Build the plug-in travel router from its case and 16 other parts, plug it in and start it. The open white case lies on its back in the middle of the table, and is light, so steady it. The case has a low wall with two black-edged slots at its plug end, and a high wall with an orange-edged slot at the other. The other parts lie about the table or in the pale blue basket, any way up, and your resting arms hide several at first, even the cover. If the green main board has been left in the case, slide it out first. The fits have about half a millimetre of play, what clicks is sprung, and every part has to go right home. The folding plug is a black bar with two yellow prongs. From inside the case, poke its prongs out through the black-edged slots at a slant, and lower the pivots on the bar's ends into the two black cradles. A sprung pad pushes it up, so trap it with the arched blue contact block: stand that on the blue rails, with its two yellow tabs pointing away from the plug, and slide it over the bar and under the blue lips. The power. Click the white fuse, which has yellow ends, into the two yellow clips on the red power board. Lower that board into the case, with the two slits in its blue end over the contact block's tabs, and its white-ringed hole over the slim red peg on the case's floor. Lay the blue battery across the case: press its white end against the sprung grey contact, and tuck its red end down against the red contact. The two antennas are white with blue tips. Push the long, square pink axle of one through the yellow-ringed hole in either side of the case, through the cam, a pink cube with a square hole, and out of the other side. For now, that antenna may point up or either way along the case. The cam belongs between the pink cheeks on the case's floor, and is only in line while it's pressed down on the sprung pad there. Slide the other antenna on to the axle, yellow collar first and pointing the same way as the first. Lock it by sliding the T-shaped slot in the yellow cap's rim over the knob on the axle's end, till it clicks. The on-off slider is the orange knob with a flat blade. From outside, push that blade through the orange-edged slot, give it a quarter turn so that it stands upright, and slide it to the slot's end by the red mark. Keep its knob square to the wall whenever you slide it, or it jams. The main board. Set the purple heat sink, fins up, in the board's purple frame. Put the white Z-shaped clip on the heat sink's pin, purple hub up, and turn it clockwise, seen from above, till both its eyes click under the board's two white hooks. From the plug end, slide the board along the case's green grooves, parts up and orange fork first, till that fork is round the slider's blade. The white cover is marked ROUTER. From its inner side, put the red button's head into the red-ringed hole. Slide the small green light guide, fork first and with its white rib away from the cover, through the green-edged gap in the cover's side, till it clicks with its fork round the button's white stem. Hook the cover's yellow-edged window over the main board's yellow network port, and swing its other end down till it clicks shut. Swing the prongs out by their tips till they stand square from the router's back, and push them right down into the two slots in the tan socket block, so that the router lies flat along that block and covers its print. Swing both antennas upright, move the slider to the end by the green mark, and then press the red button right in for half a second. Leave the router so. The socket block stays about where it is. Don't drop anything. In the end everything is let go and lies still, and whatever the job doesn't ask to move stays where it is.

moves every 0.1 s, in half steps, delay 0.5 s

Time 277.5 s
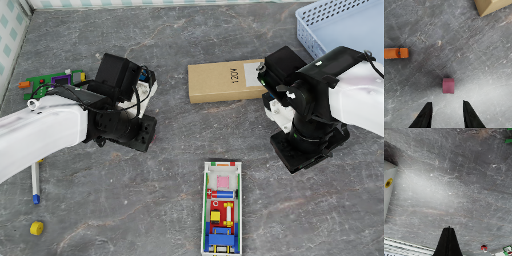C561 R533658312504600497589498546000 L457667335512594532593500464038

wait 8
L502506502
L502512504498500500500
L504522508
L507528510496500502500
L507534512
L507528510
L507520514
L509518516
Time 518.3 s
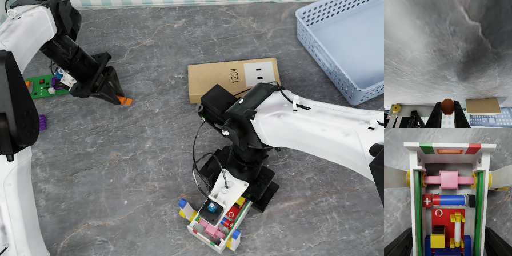C561 R501672300480594472416498555087 L441670359547587484531500595015

R502498500500500500482
R502498500500500500482
R502498500500500500491
R502498500500500500491
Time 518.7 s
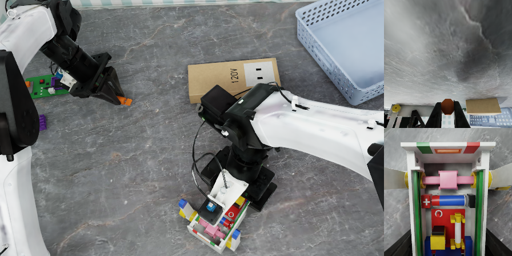C561 R501673300480594472417499556076 L441670359547587484531500595015

R502498500500500500491
hold
R502500500
hold
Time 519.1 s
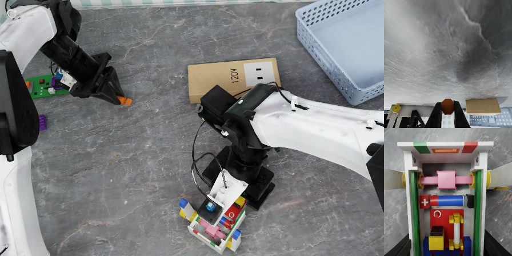C561 R501673300479594472418499557072 L441670359547587485531500595015

R502494500
R502486500
R504476504498508500490
R507466510498514502490
R509462516494528504490
R511460523490542507490
R512458529491550513490
R507458528491552517490
R499458528493552520490
R492458532497554522490
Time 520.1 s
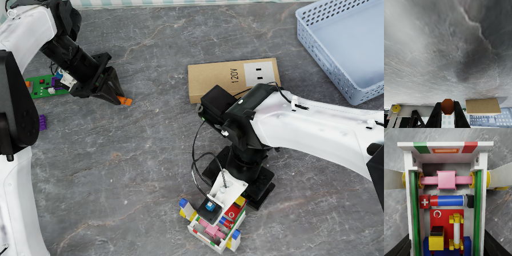C561 R502673300479594472419500558072 L441670359547587485531500595015

R488458537499554524490
R488456539499554526490
R486456541501554528490
R484456543503556528490
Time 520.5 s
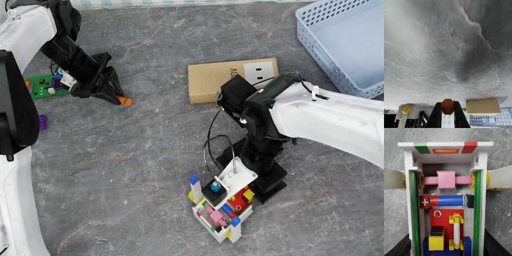C561 R506672303473592471435504575072 L441670359547587485531500595015

R484454545506556530490
R482454547508554530490
R483454549510554530490
R483452551510554530490
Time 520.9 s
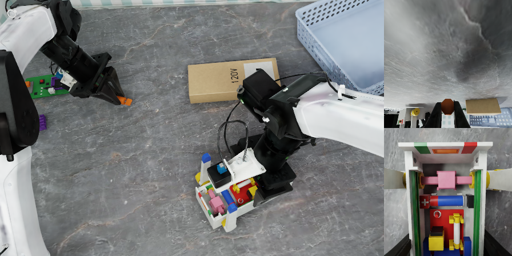C561 R509671306462590476456506590072 L441670359547587485531500595015

R483452553512556531490
R483450555514556531490
R483450555516556531490
R483452555516554529490
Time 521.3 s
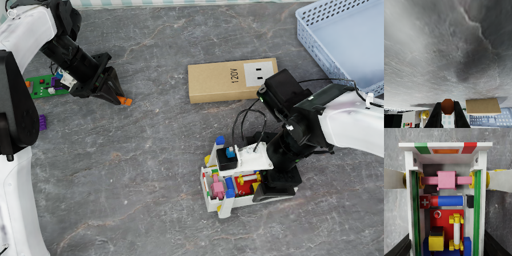C561 R511670309452587487482505598072 L441670359547587485531500595015

R485452559519556527490
R487452561519558525490
R491454561521556523490
R491454561521554523490
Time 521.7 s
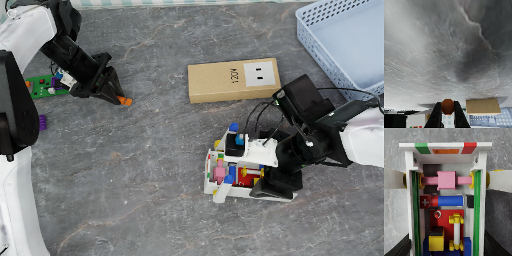C561 R512669311445583500508505600072 L441670359547587485531500595015

R489454555521542519490
R488456547521532517490
R488460541519522513490
R488464535519514513490
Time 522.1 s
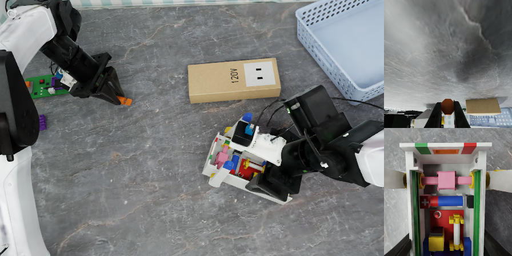C561 R512667314441579516532505594072 L441670359547587485531500595015

R488470533519508511490
R488478531519506511490
R486484529519504509490
R488488529519504509490
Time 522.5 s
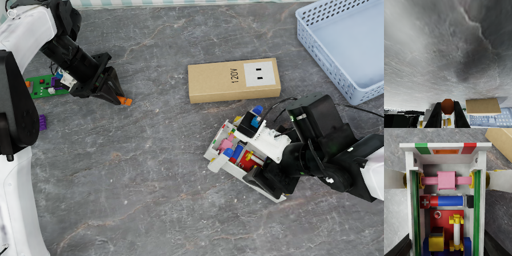C561 R513667317442576528549505587072 L441670359547587485531500595015

R488494529518504507490
R488492529516504507490
R489492527514504505490
R491490526514504505490
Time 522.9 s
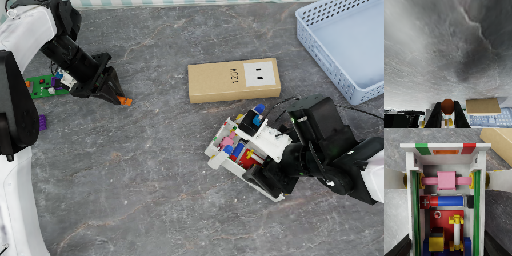C561 R513667318442575531552505585072 L441670359547587485531500595015

R491488526514504505490
R493488524514504505490
R493486524514502505490
R493486524514502503490
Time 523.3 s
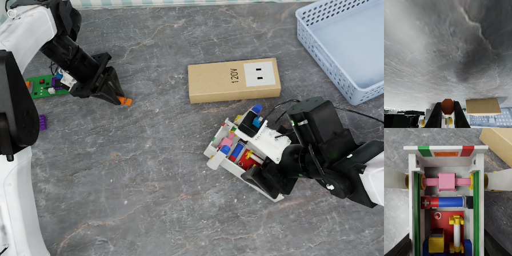C561 R512667318441574532552504585072 L441670359547587485531500595015

R493486522512502503490
R493484520512502503490
R495484516510502503490
R495484512508500504490
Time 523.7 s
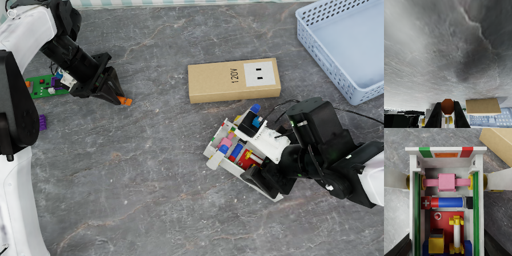C561 R512668318441574532552504585072 L441670359547587485531500595015

R492484508506498504490
R492484506504498504490
R492486504
R492486504
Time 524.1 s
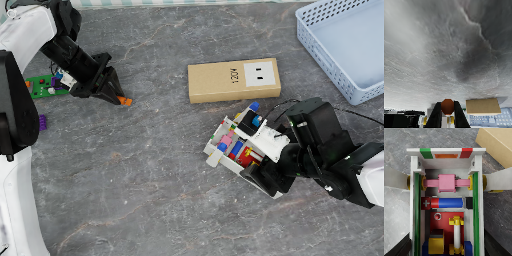C561 R512668320441573535553502585072 L441670359547587485531500595015

R494486504
R494488504
R494486504
R494488504
